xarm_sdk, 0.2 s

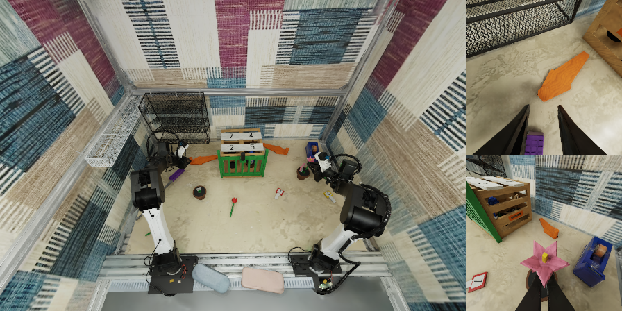R 431 -359 135, 79 52 -31, 56 -82 6, 6. L 536 326 62, 60 -37 -71, -50 -86 3, 41. Camera -124 30 897, 64 1 -77, -1 -100 -2
right.set_servo_cartesian([430.8, -359.1, 134.9, 168.9, -71.7, 45.0])
right.set_gripper_position(57)
left.set_servo_cartesian([536.0, 326.1, 62.4, 178.0, -45.1, -28.8])
left.set_gripper_position(380)

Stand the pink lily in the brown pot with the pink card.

right.set_servo_cartesian([435.6, -357.7, 116.3, 172.3, -71.1, 40.4])
right.set_gripper_position(0)
left.set_servo_cartesian([535.9, 326.0, 62.6, 178.0, -45.1, -28.8])
left.set_gripper_position(385)
